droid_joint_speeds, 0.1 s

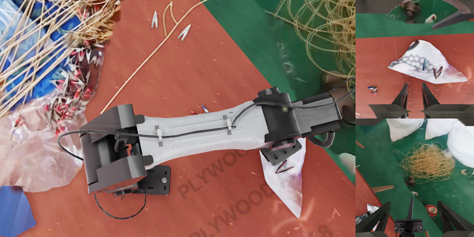R joints -14 76 99 -83 -7 -11, 276 -357 326, 51 -1 -86, -1 -100 0, 92. L joints -74 108 78 -61 0 -20, 94 -19 64, -1 1 -100, -81 -58 0, 29. Camera 2 -4 844, 17 23 -96, 5 -97 -23

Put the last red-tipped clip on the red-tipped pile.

[0.00, 0.00, 0.00, 0.00, 0.00, 0.00, 0.00, 0.69, -0.76, -0.84, 0.06, 0.01, 1.75, 0.68]
